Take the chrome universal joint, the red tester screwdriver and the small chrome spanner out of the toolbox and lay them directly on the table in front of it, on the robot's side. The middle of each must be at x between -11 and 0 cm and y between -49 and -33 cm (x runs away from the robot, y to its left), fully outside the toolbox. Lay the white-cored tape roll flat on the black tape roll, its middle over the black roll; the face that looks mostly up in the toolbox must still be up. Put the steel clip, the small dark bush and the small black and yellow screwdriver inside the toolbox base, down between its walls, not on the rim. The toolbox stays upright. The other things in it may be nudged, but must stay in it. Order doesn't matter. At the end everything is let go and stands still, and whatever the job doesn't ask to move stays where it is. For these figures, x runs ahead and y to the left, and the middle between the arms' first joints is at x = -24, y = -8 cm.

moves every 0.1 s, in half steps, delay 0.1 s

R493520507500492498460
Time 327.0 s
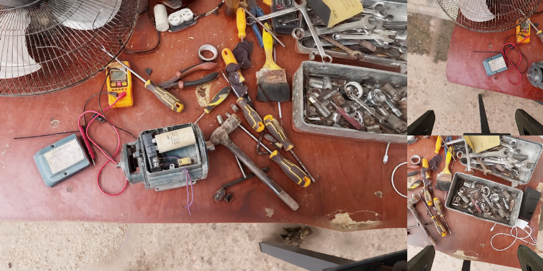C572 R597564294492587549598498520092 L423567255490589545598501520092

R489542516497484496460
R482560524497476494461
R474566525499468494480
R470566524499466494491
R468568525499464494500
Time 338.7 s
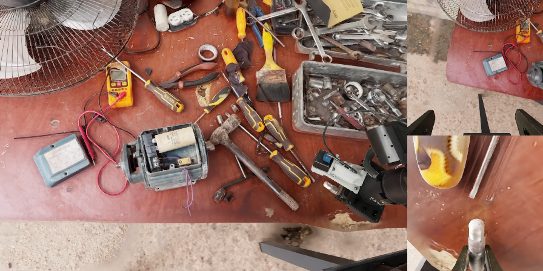C572 R586641263497600501554501584018 L423567255490589545598501520092

R503502495
R502500500502500500514
R502500500502500500513
R500500500502500500509
hold
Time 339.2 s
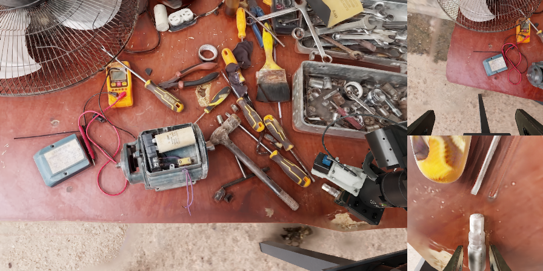C572 R587641263498600501554500584030 L423567255490589545598501520092

hold
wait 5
R500478500509500502500
R500458502520500506500
R499438504526500507500
R501434504526500507500
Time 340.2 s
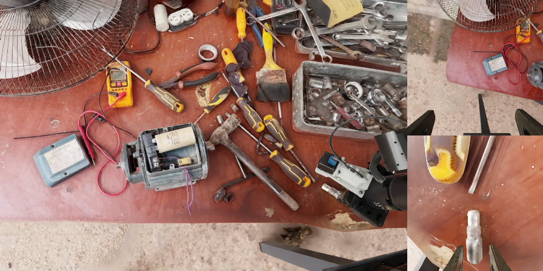C572 R586635264495599512554492584030 L423567255490589545598501520092

R501422516516504507500
R501404535510508508500
R497414568510510508500
R497436588508512511500
R498460582502510510500
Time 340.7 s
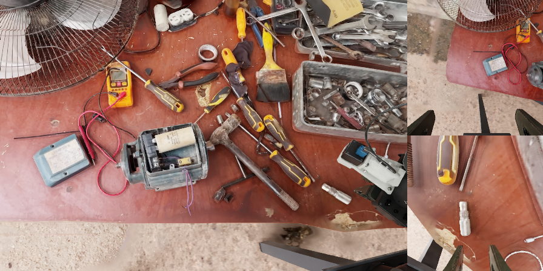C572 R587621270493598520558488580030 L423567255490589545598501520092

R499474588502508510492
R498476596506506511492
R499482600506506511488
R498486572504504509491
R498486574504504509500
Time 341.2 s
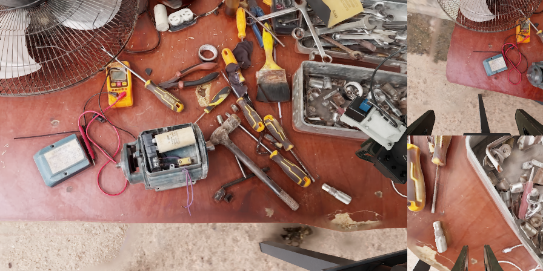C572 R588620286492598520564489576015 L423567255490589545598501520092

R498486584504504511500
R499486602506506511500
R500488575504504509500
R500488575504504509500
R500486586504506511500
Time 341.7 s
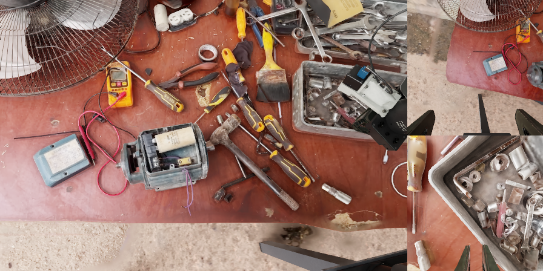C572 R588620298490597521567490574015 L423567255490589545598501520092

R503488597504508511500
R503490577504506509500
R501508559502506510500
R501522547502506510500
R502530542500508508500
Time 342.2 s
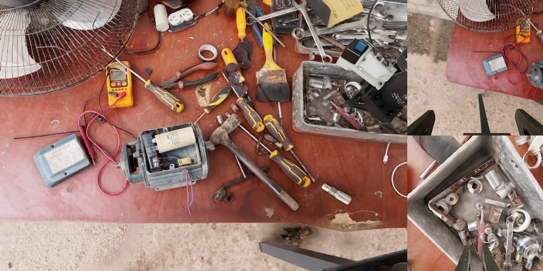C572 R588621311488597523569491572015 L423567255490589545598501520092

R503528534498506509500
R503514526500506508500
R502510522499504506500
R502510520497504507500
R503516518495502507500
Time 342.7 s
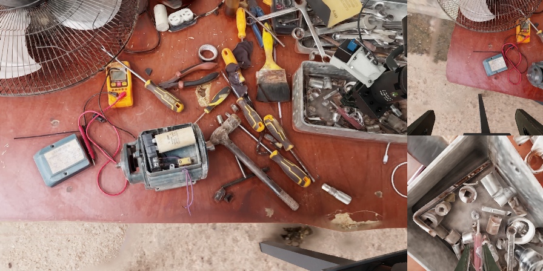C572 R588626314488597521571493571015 L423567255490589545598501520092

R501516518497502507500
R502512520497502507500
R501512518497502507500
R503510518497502507500
R503504518499502506500
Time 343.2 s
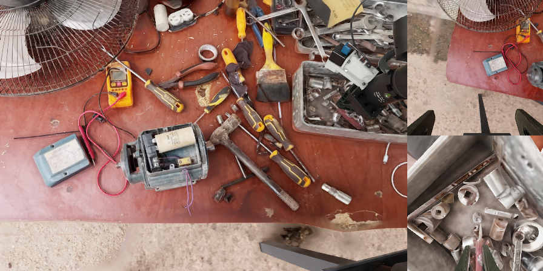C572 R588630313488598517571496571015 L423567255490589545598501520092

R504498520501502506500
R502496520501502506500
R502496520501502506500
R502496520501502506500
R502498512
R501500506
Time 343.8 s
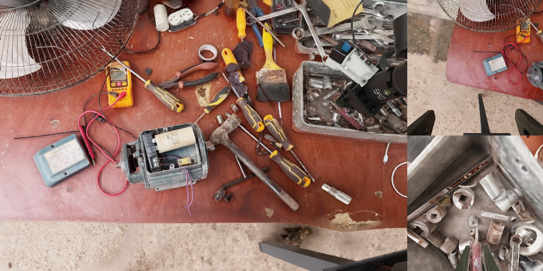C572 R588630316486597518571497570015 L423567255490589545598501520092

hold
hold
hold
hold
hold
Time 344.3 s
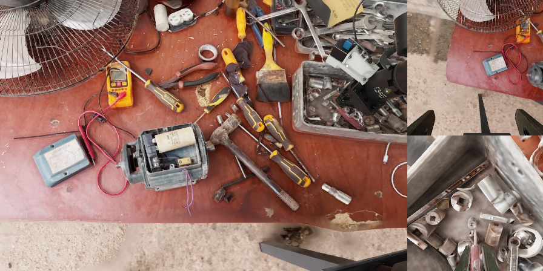C572 R588630316485597518572498570015 L423567255490589545598501520092

R498510500
R496518501496500499500
R494522501
R494518501
R494512503498500500500
R494514501
R494518501496500499500
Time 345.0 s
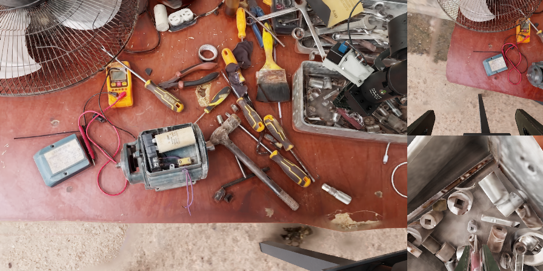C572 R588634316485598515572500570015 L423567255490589545598501520092

R494520501
R494514503
R494506503
R494502501
R494500501
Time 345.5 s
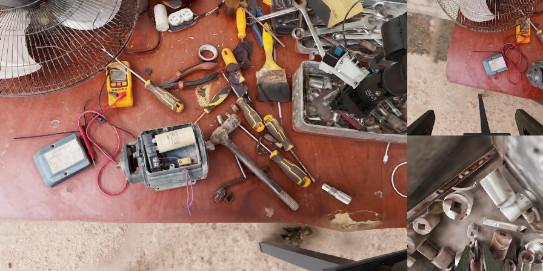C572 R588636316486598513572502570015 L423567255490589545598501520092

R494502501
R494502501502500500494
R496502501500500500494
R499502496500500500492
R499502496500500500493
hold
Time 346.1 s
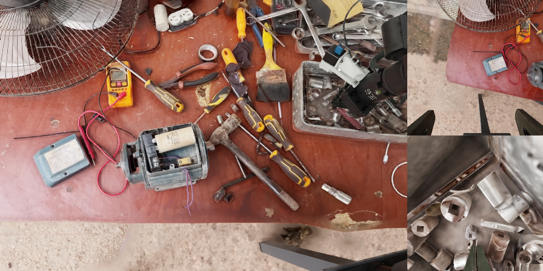C572 R588636317485598514572501569002 L423567255490589545598501520092

R499502494
R499502496
R499502494
R499502496
R499502494
R499502496
R499502496
R499502496
R499502496
R499502496
R499502496
R499500496
R499500496
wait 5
R500480498504500499499
R500460500508500500499
R501436504514500499499
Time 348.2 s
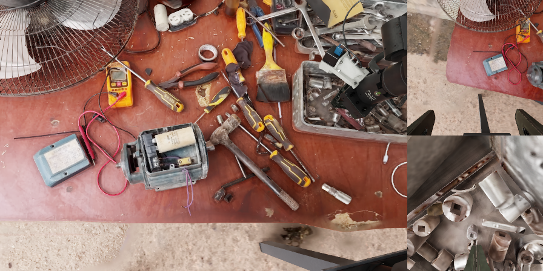C572 R588636315485598513572502570002 L423567255490589545598501520092

R502416512522500500499
R506398509522498500499
R508390498516494499499
R516410479514492497499
R523422473520488498499
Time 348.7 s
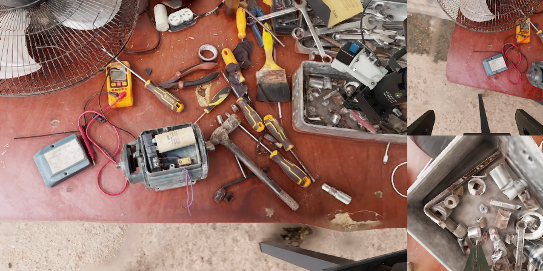C572 R588623309485598515571500571002 L423567255490589545598501520092

R525438462518488499499
R531464441512488498499
R533480437508490498499
R533484430508488498499
R524482457508490500499
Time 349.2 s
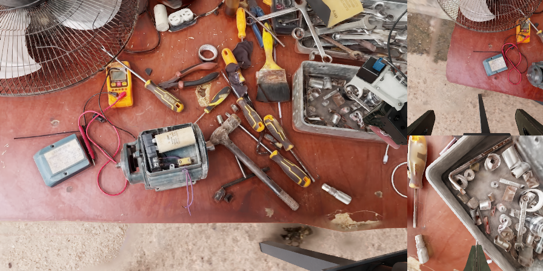C572 R592617295486597519566495575002 L423567255490589545598501520092

R522488457510490500499
R525498448508490500499
R528502435508488498499
R525518448508486498499
R520538457508486498499
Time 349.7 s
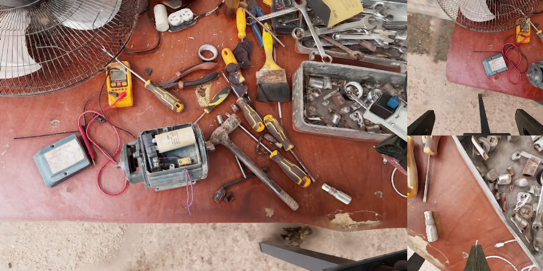C572 R597619281486597520561493579002 L423567255490589545598501520092

R517542472508488498499
R513544483508488500499
R511542494510488500499
R509540494508490500499
R508534498500494502499
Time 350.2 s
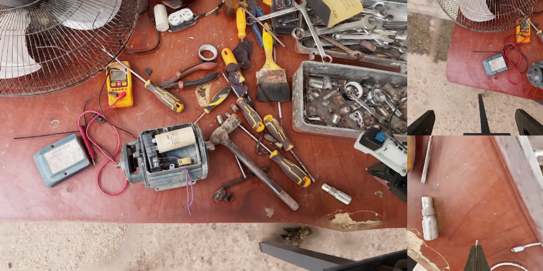C572 R598632274485597519556492583002 L423567255490589545598501520092

R507524507498496502499
R508522511494498503499
R506516509
R507512513496500503499
R507510513
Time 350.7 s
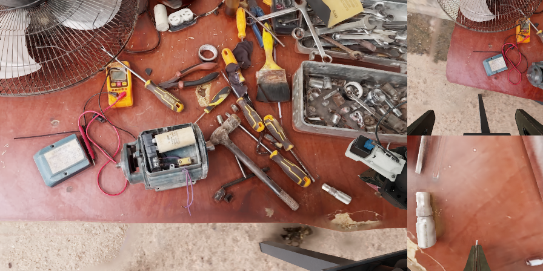C572 R599637272484598513554497584002 L423567255490589545598501520092

R507512515498502502499
R507512515498502502499
R507514513496502503499
R507508515
R507502515
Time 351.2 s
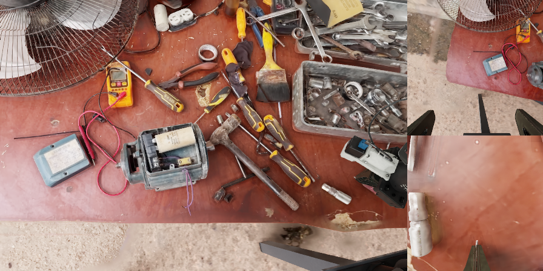C572 R599641272484598509554502584002 L423567255490589545598501520092

R507496517
R507496517
R507496517
R507496515
R505494513
R503494514
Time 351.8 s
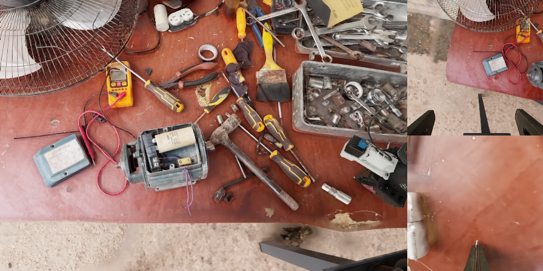C572 R599641272483598509555502584002 L423567255490589545598501520092

R500494512
R502494512502500502515
R502494512502500502515
R502494510502500500510
R499496506
